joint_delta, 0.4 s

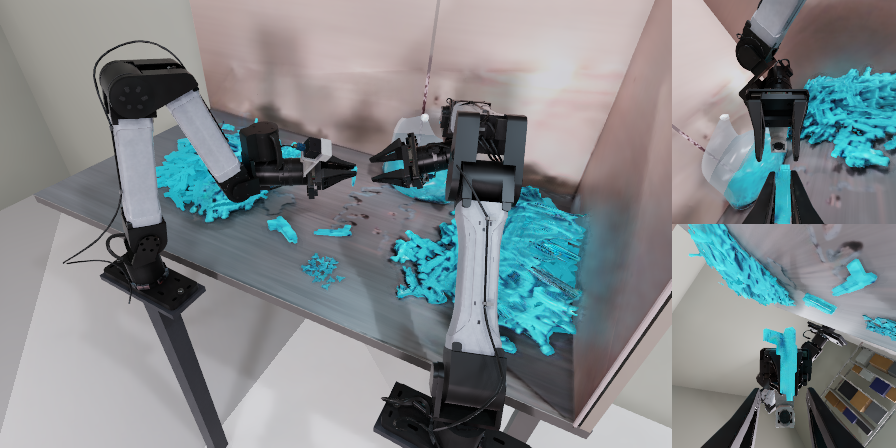R joints 20 139 123 -78 -72 48, 380 0 164, -34 89 -30, -67 -46 -58, 42. L joints -27 100 29 71 29 35, 338 41 171, 55 -84 0, -69 -45 -57, 14. Camera -314 -297 602, 68 39 -62, 50 -87 0

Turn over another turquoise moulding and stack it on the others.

R501502505492499498501 L500499500508502500494
